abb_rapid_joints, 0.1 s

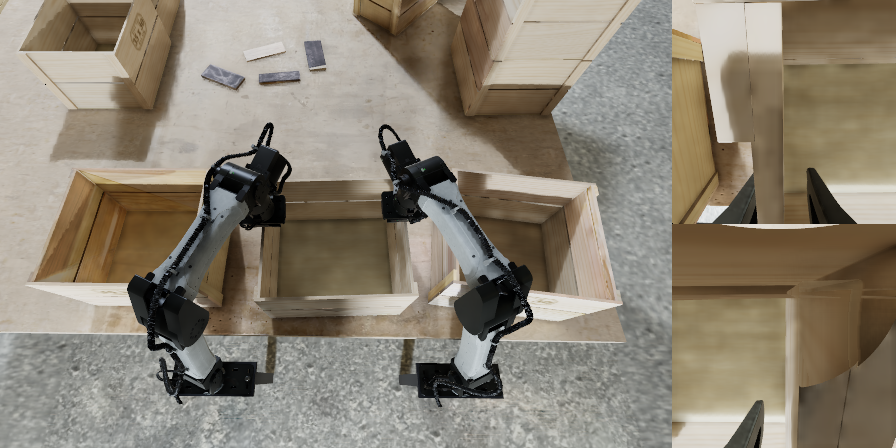R joints 24 114 113 -81 3 21, 377 -152 180, 16 1 -99, 4 -100 0, 31. L joints -23 108 107 -80 -4 -25, 359 169 187, 17 0 -98, 3 -100 0, 31. Camera 3 2 952, 41 0 -91, 1 -100 0
T_ROB_R: MoveAbsJ [24.1,113.7,113.3,-80.8,3.1,21.4], vmax, fine, tool0;
T_ROB_R: g_MoveTo 31.3;
T_ROB_L: MoveAbsJ [-23.2,107.9,106.8,-79.7,-4.1,-24.7], vmax, fine, tool0;
T_ROB_L: g_MoveTo 31.0;

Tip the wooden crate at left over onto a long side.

T_ROB_R: MoveAbsJ [24.1,112.5,112.9,-81.0,4.0,21.5], vmax, fine, tool0;
T_ROB_R: g_MoveTo 30.5;
T_ROB_L: MoveAbsJ [-23.0,107.5,106.6,-79.0,-4.9,-24.6], vmax, fine, tool0;
T_ROB_L: g_MoveTo 30.3;
